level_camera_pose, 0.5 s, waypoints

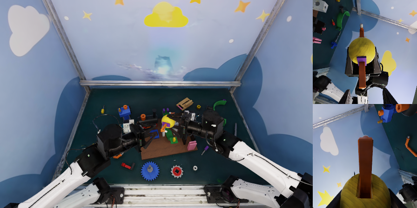R 69 575 376, -90 18 41, 2 93 -37, 56. L -3 546 312, 83 19 53, -1 -93 36, 44. Camera 879, 1 77 64, 100 -2 0
R517644344410518541502593463056 L499636328583519553499407536044

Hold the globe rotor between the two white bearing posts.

R517643344410517540502593464043 L500636328583519553499407536045
